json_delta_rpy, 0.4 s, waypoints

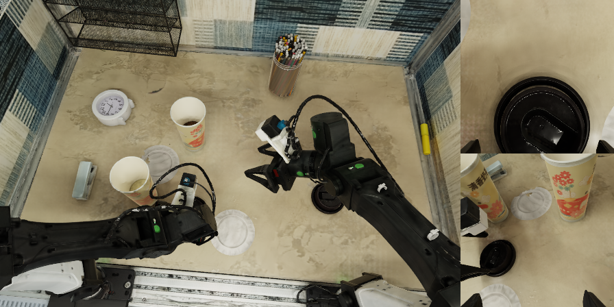R 271 -65 184, 21 82 -53, 89 -39 -24, 74. L 175 97 47, 51 -7 -86, -17 -98 -2, 86. Camera -19 -21 834, 43 3 -90, 8 -100 1

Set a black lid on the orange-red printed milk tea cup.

{"left": {"position": {"x": 6.2, "y": -5.0, "z": -18.4}, "rotation": {"roll": -0.7, "pitch": 1.4, "yaw": -0.4}, "grip": 0.93}}
